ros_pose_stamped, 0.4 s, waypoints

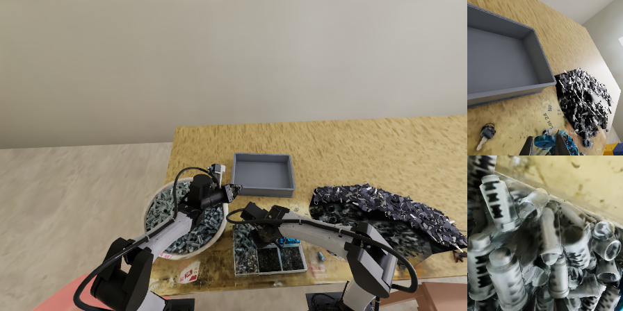R 230 -55 69, 16 3 -99, 40 -92 3, 13. L 384 33 202, 52 -79 -33, -42 -57 71, 16. Camera -59 49 896, 66 0 -75, -3 -100 -2
right_pose: {position: {x: 0.2303, y: -0.0548, z: 0.0688}, orientation: {x: -0.976, y: -0.203, z: -0.081, w: 0.000}}
right_gripper: {position: 0.0131}
left_pose: {position: {x: 0.3840, y: 0.0331, z: 0.2023}, orientation: {x: 0.814, y: -0.058, z: 0.351, w: 0.459}}
left_gripper: {position: 0.0162}

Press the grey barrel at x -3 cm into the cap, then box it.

right_pose: {position: {x: 0.2393, y: -0.0598, z: 0.1100}, orientation: {x: -0.988, y: -0.147, z: -0.029, w: 0.039}}
right_gripper: {position: 0.0079}
left_pose: {position: {x: 0.3850, y: 0.0335, z: 0.2028}, orientation: {x: 0.814, y: -0.055, z: 0.354, w: 0.457}}
left_gripper: {position: 0.0120}
